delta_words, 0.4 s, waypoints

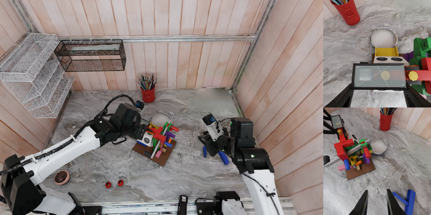R 164 616 352, -49 60 63, 78 -1 62, 26. L -111 660 431, 30 75 59, 88 3 -48, 74. Camera 858, 0 77 63, 100 1 0

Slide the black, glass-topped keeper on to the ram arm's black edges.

R right 0 open 1 L right 26 down 1 near 11 tipnear 2 cw 3 tipright 2 close 14
